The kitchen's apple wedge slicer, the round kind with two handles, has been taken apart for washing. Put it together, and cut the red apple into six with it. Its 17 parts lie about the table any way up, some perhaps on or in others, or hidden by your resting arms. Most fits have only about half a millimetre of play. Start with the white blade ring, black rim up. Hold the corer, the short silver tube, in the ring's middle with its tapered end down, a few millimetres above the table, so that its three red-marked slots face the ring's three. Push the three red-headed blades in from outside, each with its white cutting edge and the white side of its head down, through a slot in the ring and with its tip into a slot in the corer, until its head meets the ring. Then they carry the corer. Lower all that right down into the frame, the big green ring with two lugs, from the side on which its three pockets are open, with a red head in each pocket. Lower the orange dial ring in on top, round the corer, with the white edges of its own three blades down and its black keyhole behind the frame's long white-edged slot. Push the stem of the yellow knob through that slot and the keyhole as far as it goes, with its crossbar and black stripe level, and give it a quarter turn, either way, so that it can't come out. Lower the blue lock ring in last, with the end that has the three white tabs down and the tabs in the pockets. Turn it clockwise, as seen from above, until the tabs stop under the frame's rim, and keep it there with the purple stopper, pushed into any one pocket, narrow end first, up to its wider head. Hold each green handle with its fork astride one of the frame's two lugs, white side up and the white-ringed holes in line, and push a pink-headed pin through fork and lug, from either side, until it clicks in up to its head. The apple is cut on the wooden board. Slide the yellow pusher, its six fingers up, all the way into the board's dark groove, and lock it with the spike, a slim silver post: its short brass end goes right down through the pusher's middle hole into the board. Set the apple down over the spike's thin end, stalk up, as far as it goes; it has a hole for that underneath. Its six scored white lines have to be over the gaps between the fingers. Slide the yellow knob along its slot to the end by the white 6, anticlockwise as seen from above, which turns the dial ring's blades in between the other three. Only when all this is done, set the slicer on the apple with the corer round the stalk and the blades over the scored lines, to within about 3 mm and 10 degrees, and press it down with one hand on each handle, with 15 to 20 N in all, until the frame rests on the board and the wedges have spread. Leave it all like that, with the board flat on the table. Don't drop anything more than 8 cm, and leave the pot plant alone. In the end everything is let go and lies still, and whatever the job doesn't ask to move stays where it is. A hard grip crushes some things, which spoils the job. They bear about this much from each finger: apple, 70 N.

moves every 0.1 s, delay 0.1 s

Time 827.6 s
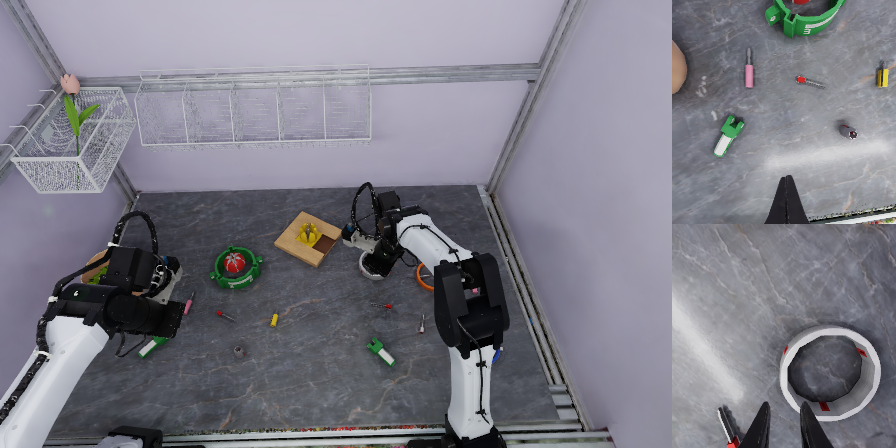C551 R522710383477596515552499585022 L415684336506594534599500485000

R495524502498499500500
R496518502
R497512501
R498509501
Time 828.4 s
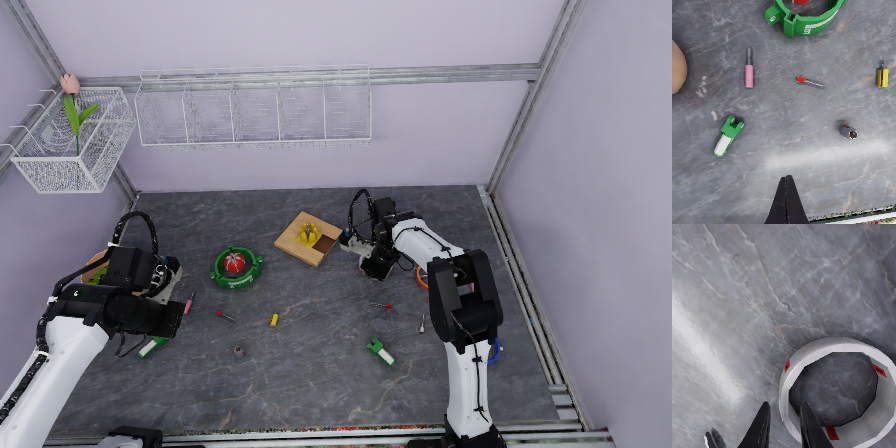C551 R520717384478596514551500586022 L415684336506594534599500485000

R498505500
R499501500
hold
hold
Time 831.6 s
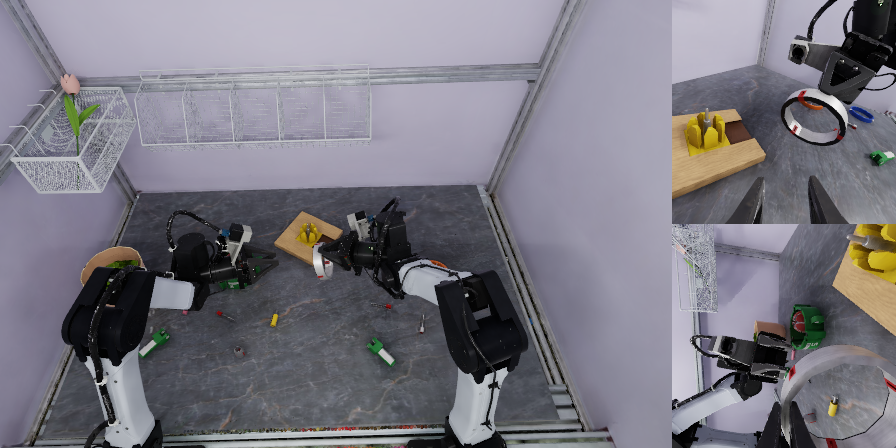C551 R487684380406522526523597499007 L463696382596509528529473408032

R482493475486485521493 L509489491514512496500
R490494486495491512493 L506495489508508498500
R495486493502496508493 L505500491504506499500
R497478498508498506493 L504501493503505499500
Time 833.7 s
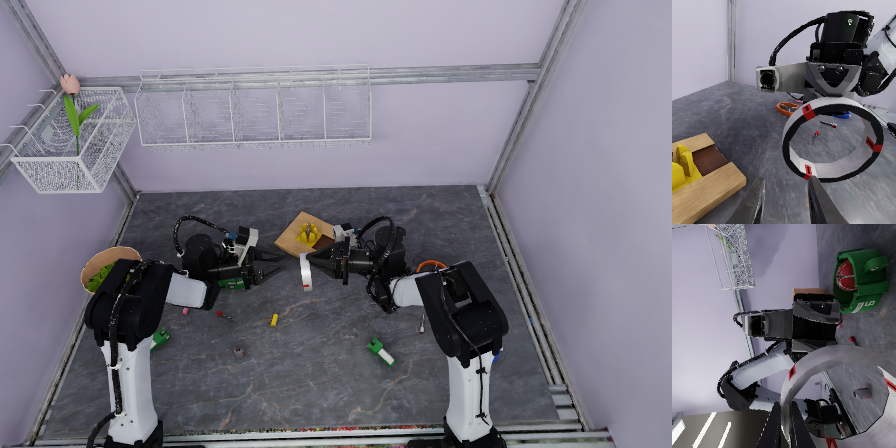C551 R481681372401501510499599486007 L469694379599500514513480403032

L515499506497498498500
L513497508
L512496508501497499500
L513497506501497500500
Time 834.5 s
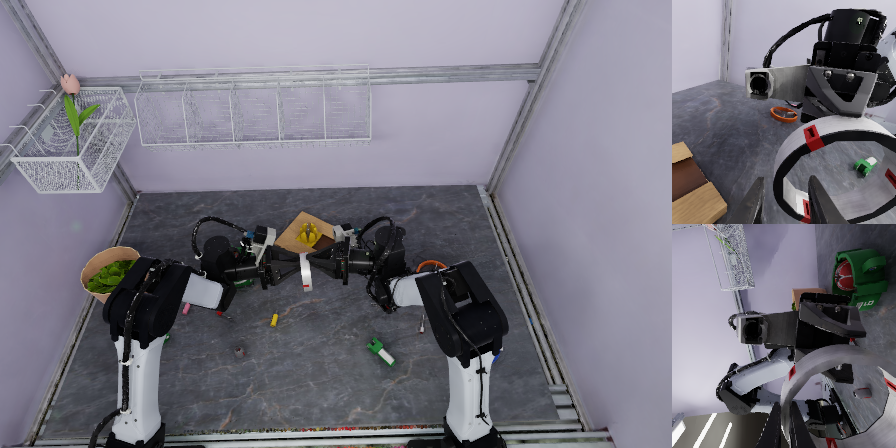C551 R481681372401501510500599485007 L478694379599499512512476404032

L501501504
L500500504
L500500504
L500500504
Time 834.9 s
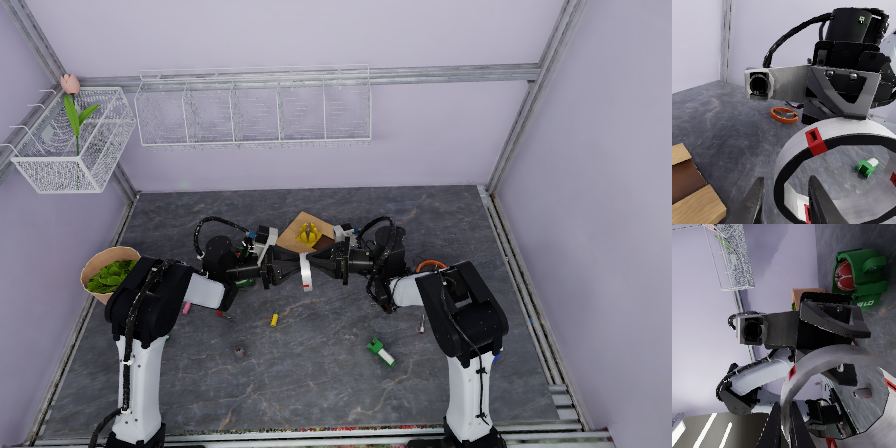C551 R481681372401501510500599485007 L479695379599499513512476404032

L501500503
L501500502
hold
hold
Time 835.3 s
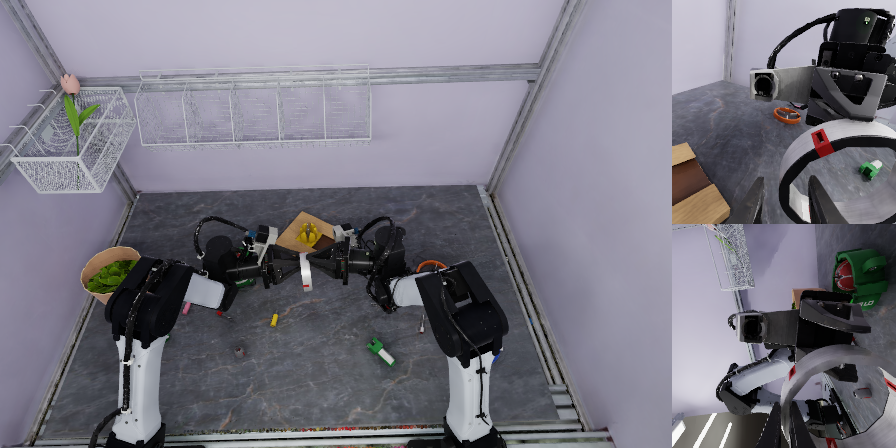C551 R481681372401501510500599485007 L479695380599499515514476404032

hold
L500500500500501500468
L500499500500501500468
L500500499500501500488
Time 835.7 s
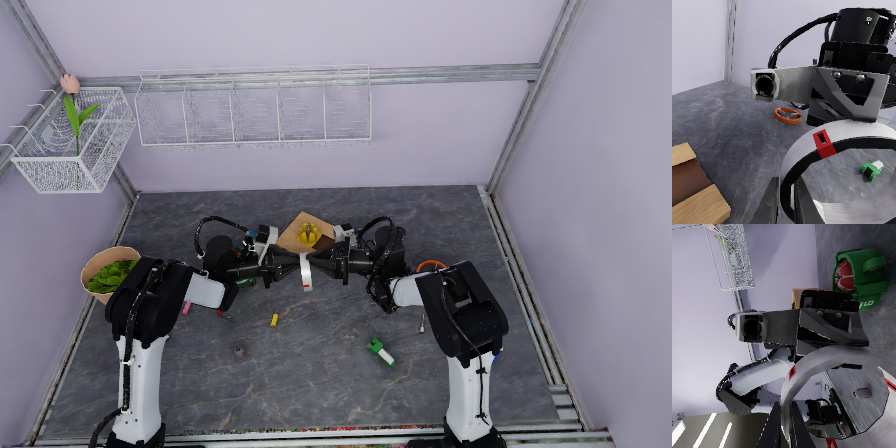C551 R481681372401501510500599485007 L479695380599499515514476404010

L500500499500500500494
L500500500500500500494
L500500500500500500494
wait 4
R500500500500500500516
R500500500500500500516
R500500500500500500513
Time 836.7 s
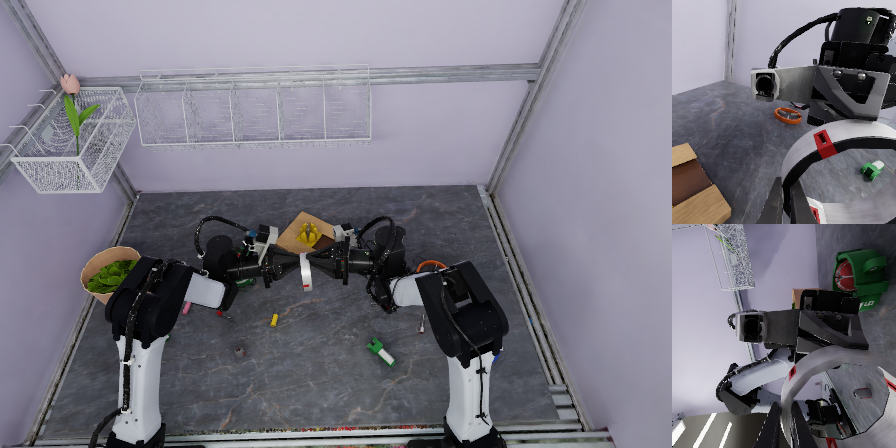C551 R481681372401501510500599485015 L479695380599499515514476404007

hold
R500502499
R500502499
hold
R500502499
R500502499
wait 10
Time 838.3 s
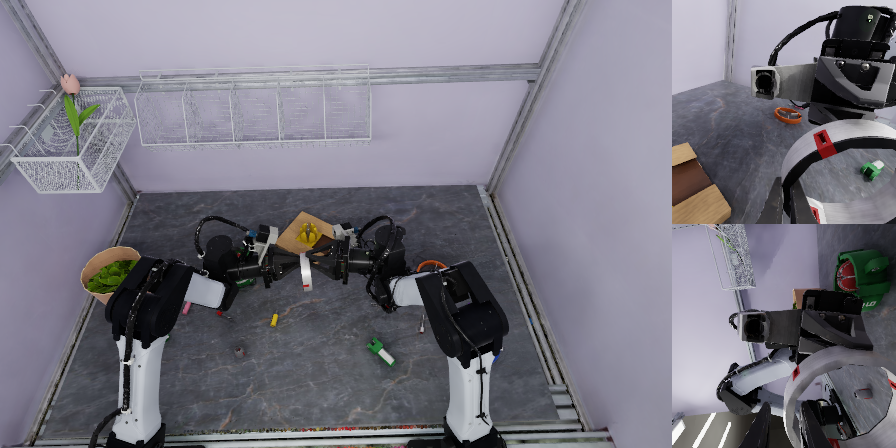C551 R481680372401501510500599486022 L479695380599499515514476404007

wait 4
R511500498500499500500
R521500495501497500500
R530499496501499500500 L503507502482495503494
R536496500502501500500 L507515505465490506494
R539507503515504493500 L511524501445483511494
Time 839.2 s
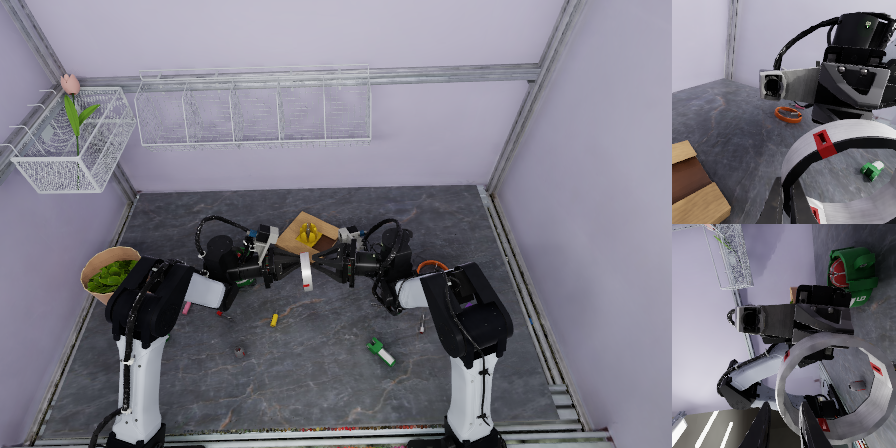C551 R486682371401502510500599484022 L480696381599501516516471406007

R539520504528506486500 L512526494434478515494
R544538503541507474500 L508526484432475520494
R549552502548507464500 L504530477433473524494
R553557496549502458500 L496534468436471529494
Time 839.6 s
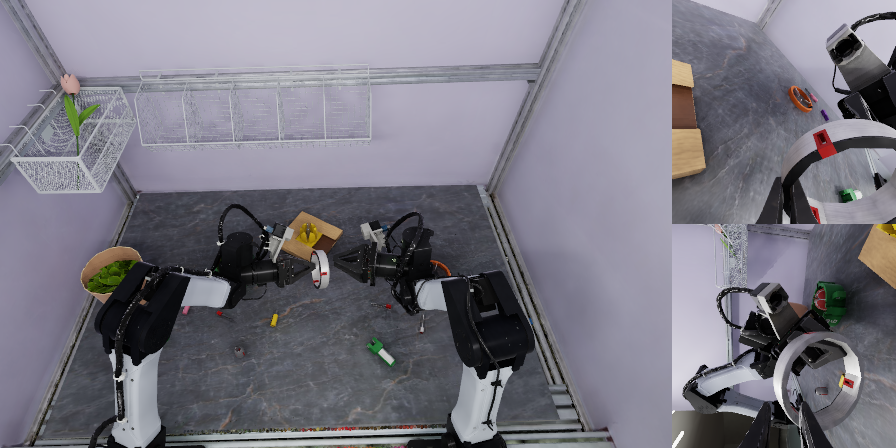C551 R497684373402508518509599507022 L485702380594522526534434433007

R557560490549497453500 L491533463439470533494
R560559480548488450500 L482528455445468538494
R563558472547480447500 L476522449450468542494
R564554462544469447500 L467516443457467547494
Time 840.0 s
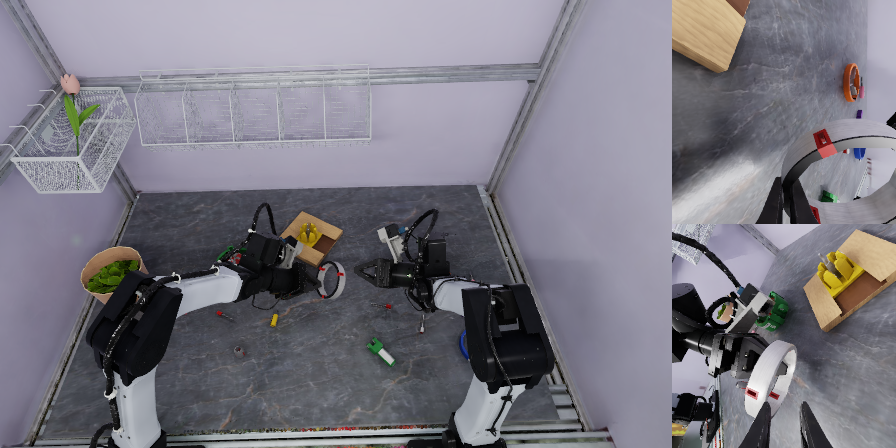C551 R512697373411533531545573551022 L488711370571567522569428495007

R564550456542460447500 L460510439462468551494
R562540454538454452500 L457504440471471553494
R560530454535448457500 L455503443477474553494
R551520462526456467500 L465510454483482543494
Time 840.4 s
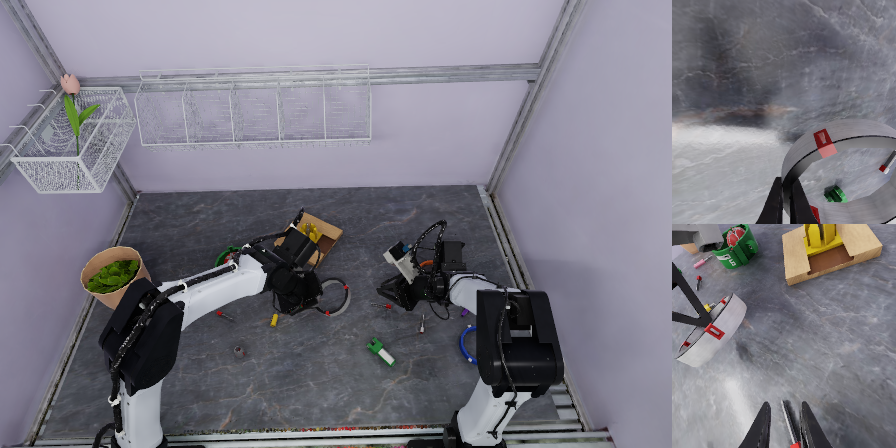C551 R527709366423557529552529580022 L486711356533594511588465532007

R541514471517465477500 L474512464488488533494
R525510476507476487500 L476508476492492522494
R509510479499486495500 L478502486495494514494
R501509482494492499500 L479498491496495510494
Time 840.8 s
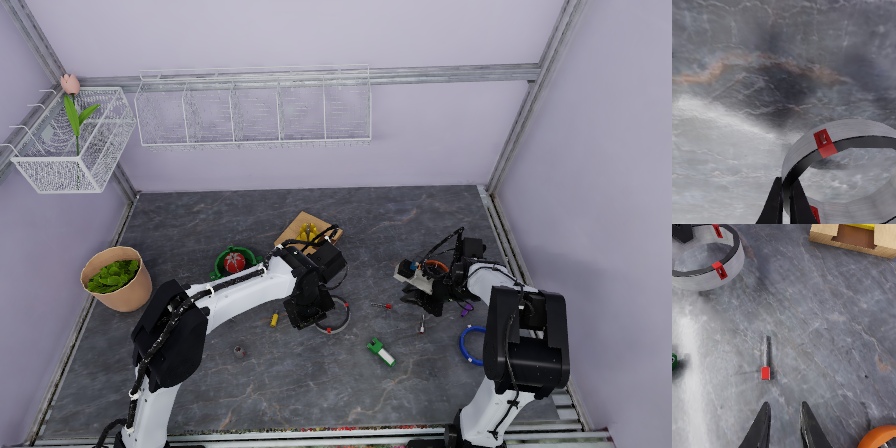C551 R539710363432570524530496595022 L485714348509600504590490542007

R500506487492497501500 L482498493497496508494
R500505489491499502500 L484498493497497507494
R499505490491500503500 L485498494497498506494
R499504492492501503500 L487498494497498505494
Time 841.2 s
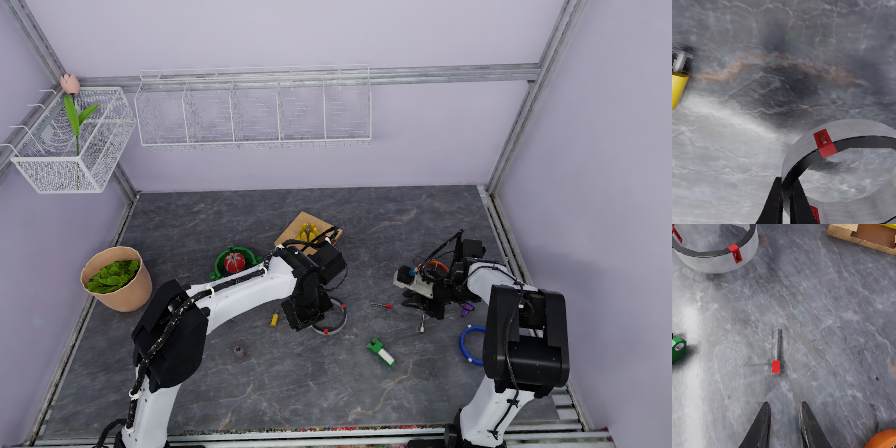C551 R539712361433572519523495597022 L483714347504600503590495544007

R499501494494501503500 L491498495498499503494
R500499497497501502500 L495498497
R500498499 L498498498
R499498499 L499498500
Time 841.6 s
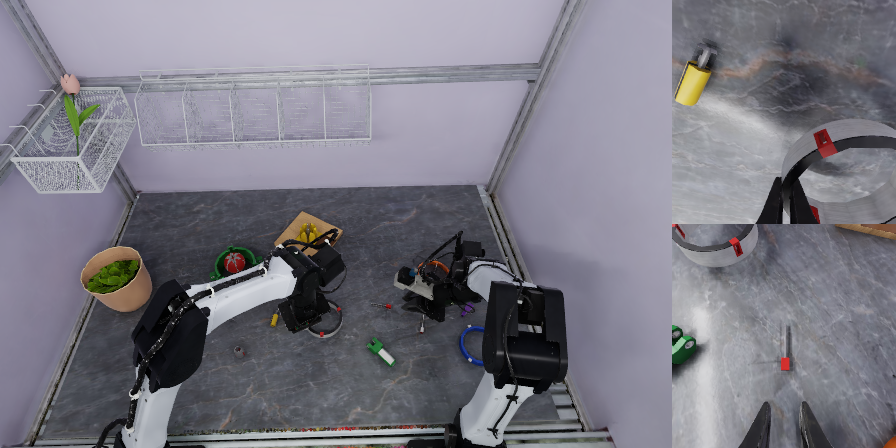C551 R539713359432572516523501597022 L481714345500600501589499545007

R498498500 L500498500
R498498500 L500498500
hold
L500498501
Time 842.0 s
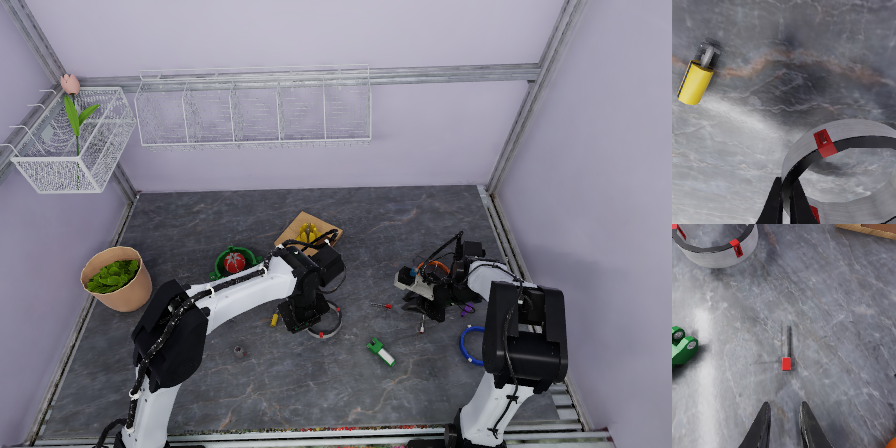C551 R539713359432572515523501597022 L481714345500600500589500545007

hold
hold
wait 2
L500507501
L500516502501499500494
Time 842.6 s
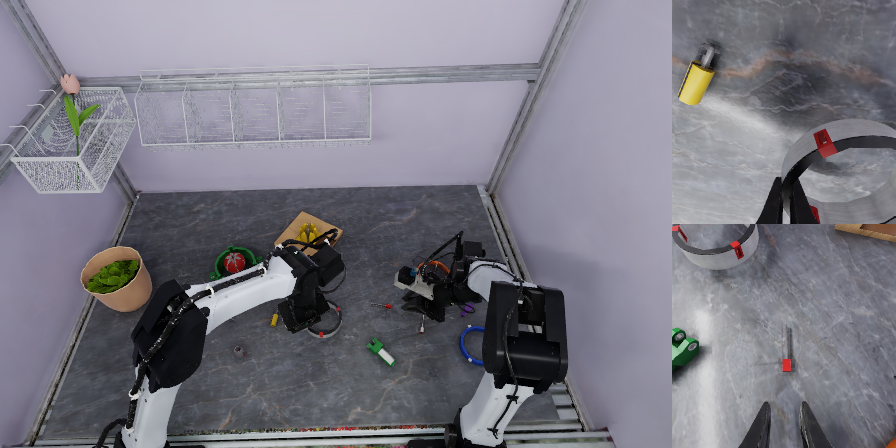C551 R539713359431571515523501597022 L481713345500600501589499545007

L499520500500499501494
L498519499499499502494
L499515500
L499513500
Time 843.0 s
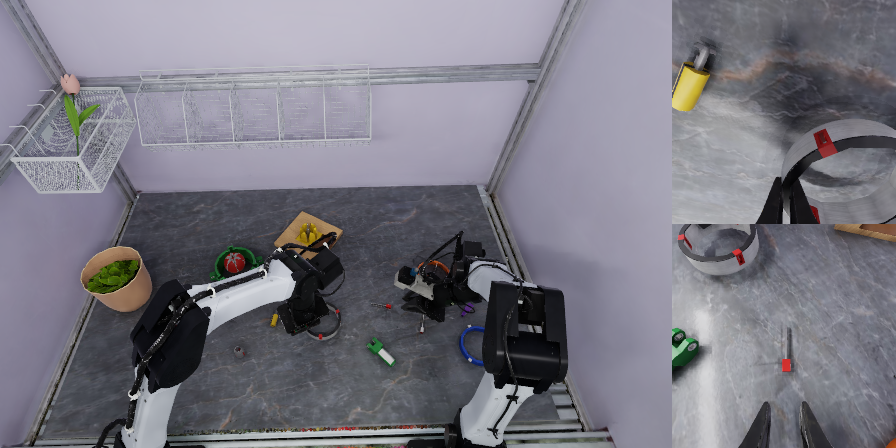C551 R539713359431571516523501597022 L480716345501600501589499545007

L499512500
L498512499
L498512499
L498512499
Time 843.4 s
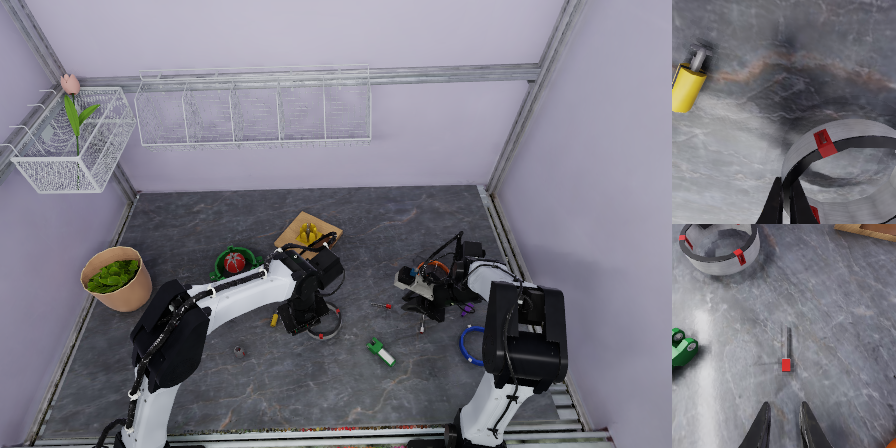C551 R539713359431571516523501597022 L480716346501600502589498545007

L498511498
L498507498
L499503499
hold
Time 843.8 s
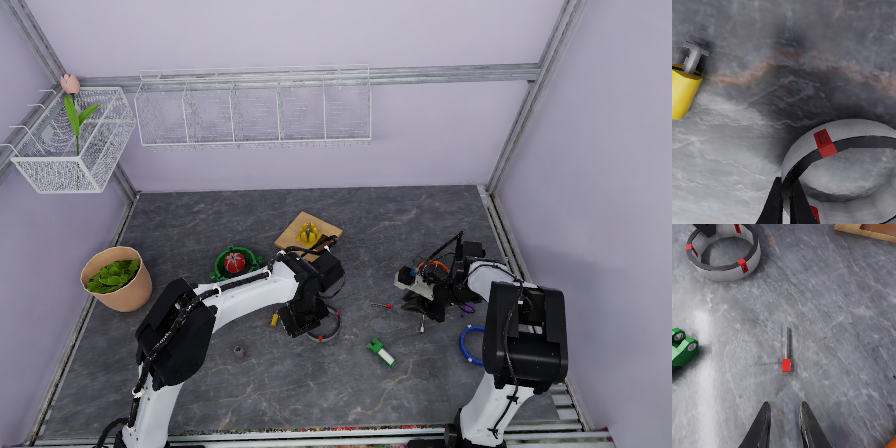C551 R539712359432571516523501597022 L480719345499600500589501546007

hold
R493507507501501500500
R486513513502502500500
R482517512
R481520509500501500500
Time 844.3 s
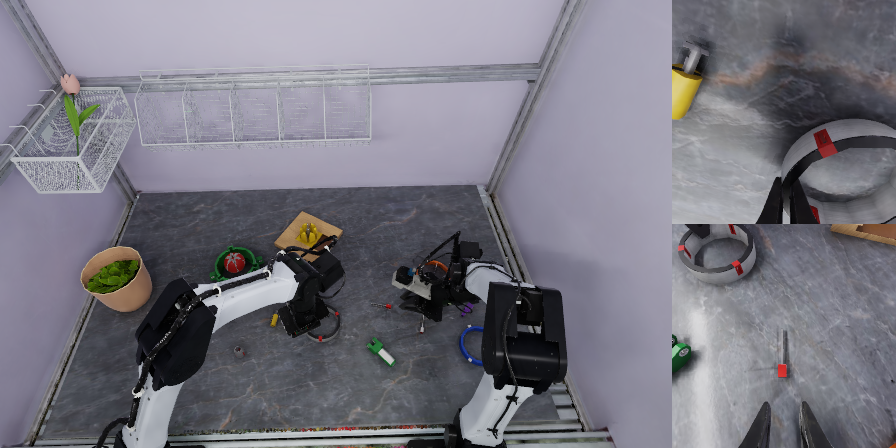C551 R537713360432571518524499597022 L480719345499600500589501546007

R486522504497501500500
R488522501496500500500
R493518500497500499500
R496513500
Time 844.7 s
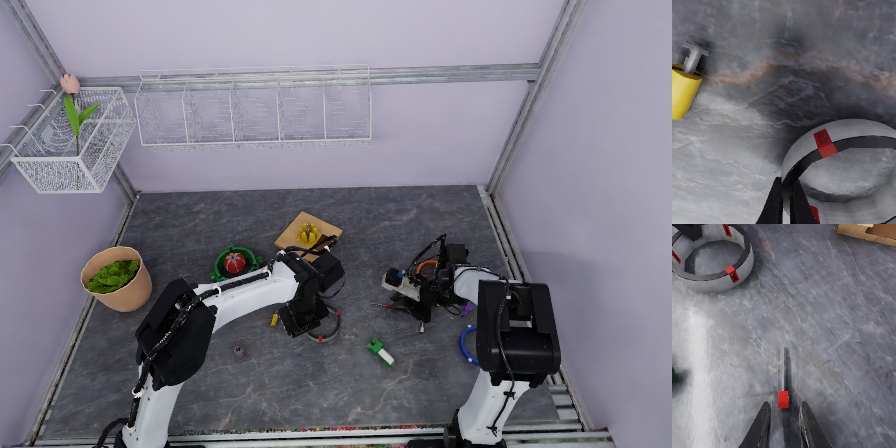C551 R532717361431570517524500597022 L480719345499600500589501546007

R499510501
R500510501
R500510500
R500510499497500499500
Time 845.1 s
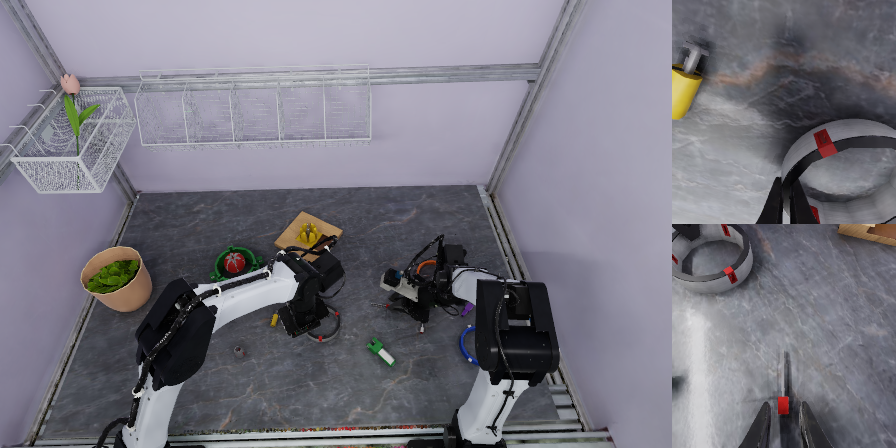C551 R531718361431570518524499597022 L480719345499600500589501546007

R500509499
R500506500
R501502501
hold
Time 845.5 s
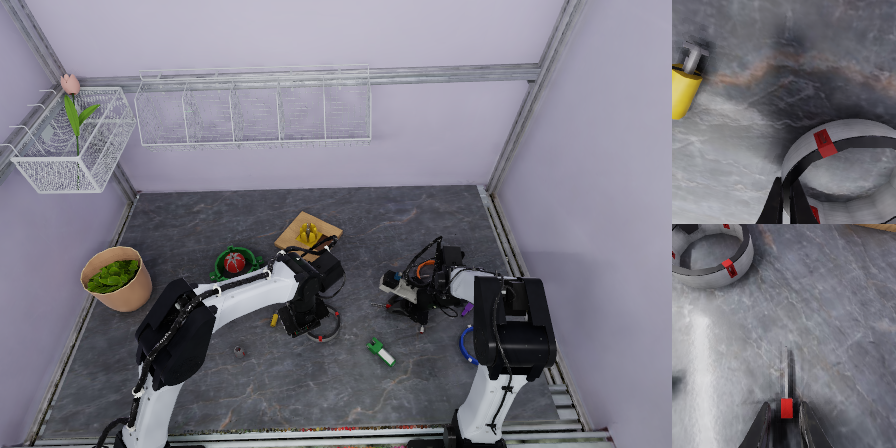C551 R531720361431571516524502597022 L480719345499600500589501546007

hold
hold
hold
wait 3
R500499501500500500478
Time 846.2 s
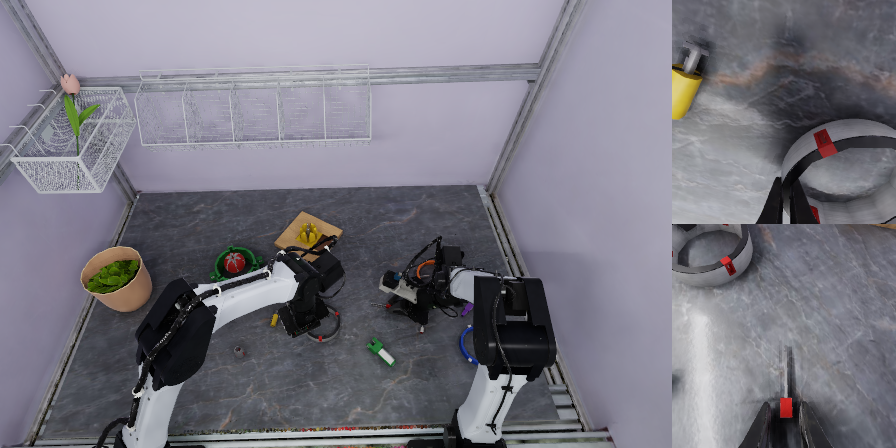C551 R531720361431571516524502597022 L480719345499600500589501546007

R500500501500500500478
R500500500500500500493
R500500499500500500494
R500500499500500500494
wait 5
R500486493497500500494
R499473488493500500494
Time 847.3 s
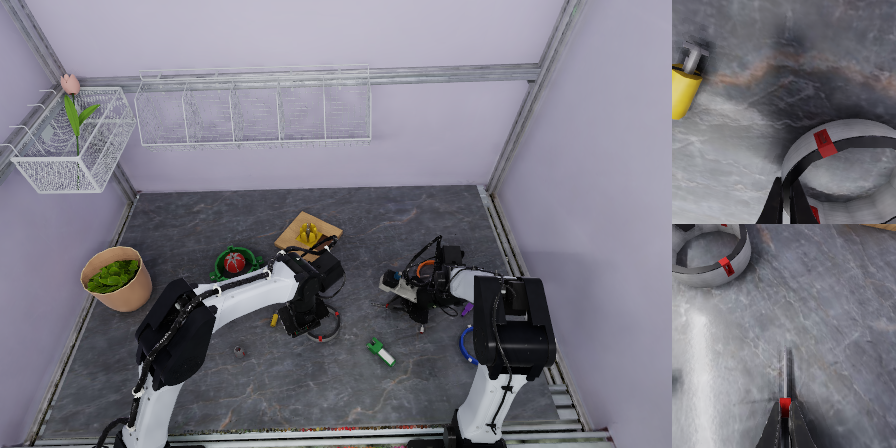C551 R531720361431571516524502597007 L480719345499600500589501546007

R504451480492491500494
R509433476494481501494
R500442484500462503494
R490460488503447505494
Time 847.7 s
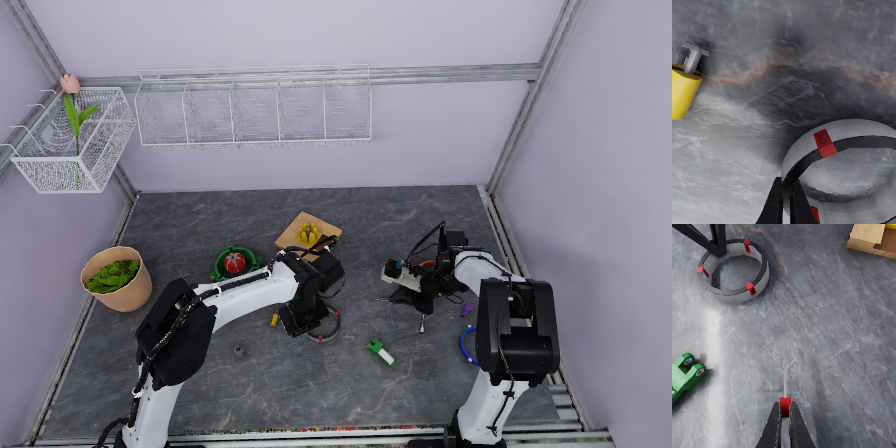C551 R532707361431572507514504599007 L480719345499600500589501546007

R461498492501448506494
R438524491499456506494
R437535484497468505494
R450535492499479504494
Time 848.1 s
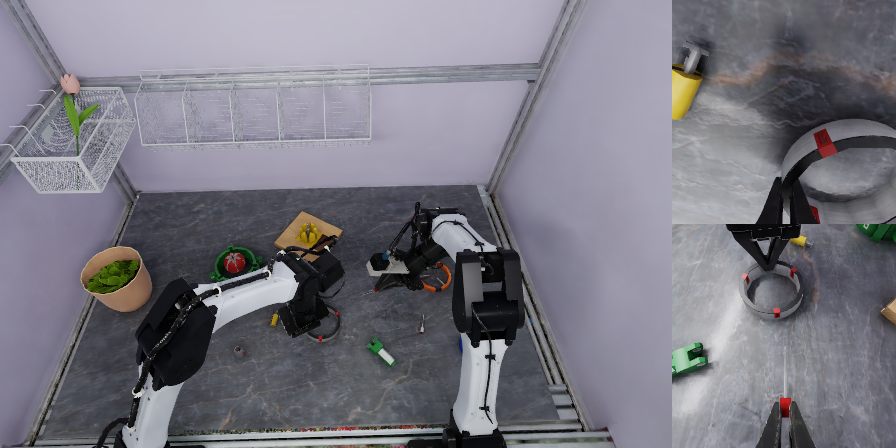C551 R520706364433570477467499594007 L480719345499600500589501546007

R476531496499490503494
R493528499498497503494
R499516500
R500509498
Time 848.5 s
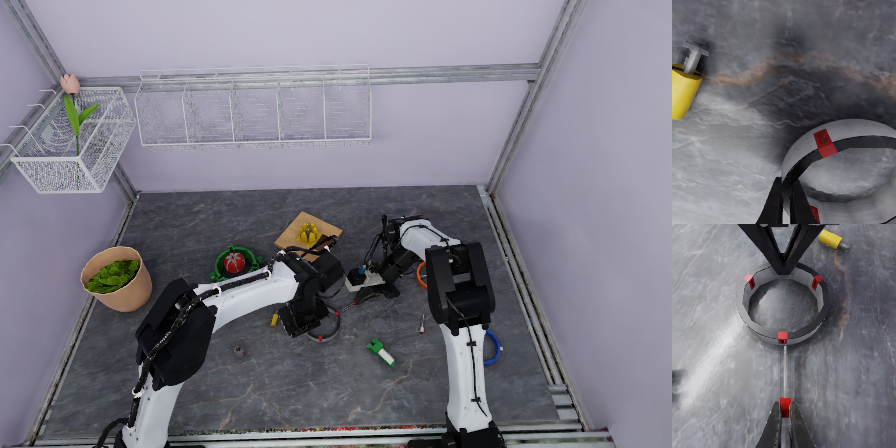C551 R511717362436569467454500589007 L480719345499600500589501546007

R500504496
R500502495498501502494
R500502495497501502494
R500500496498501502494
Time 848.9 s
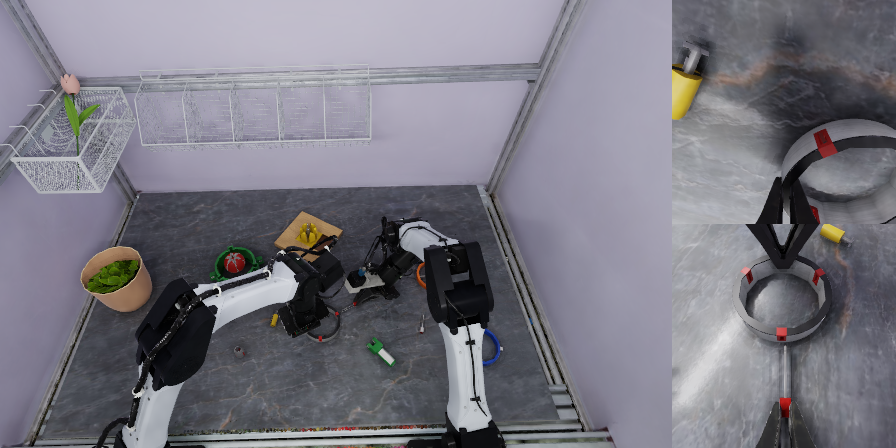C551 R511718362436569467453499588007 L480719345499600500589501546007

hold
hold
hold
hold
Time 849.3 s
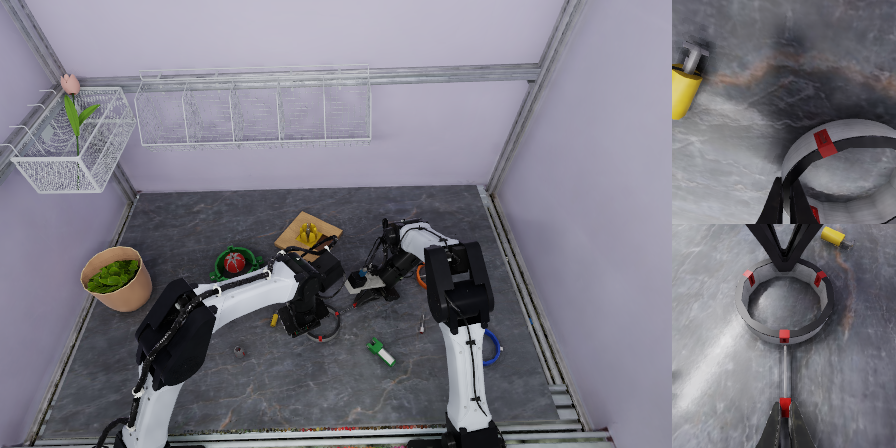C551 R511718361435568466454500589007 L480719345499600500589501546007

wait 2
R498499500499500499494
R496498500499500498494
R495498499
R494498499500499498494
R496498499
